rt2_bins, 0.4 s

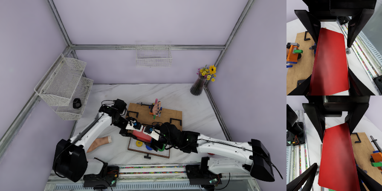R 158 24 169, 34 70 -63, 93 -35 11, 79. L 184 93 174, -18 -71 -68, -93 35 -12, 58. Camera -119 71 883, 63 -2 -77, -2 -100 1

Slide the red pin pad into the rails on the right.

0 128 129 128 127 128 128 151 128 128 128 129 128 128 210
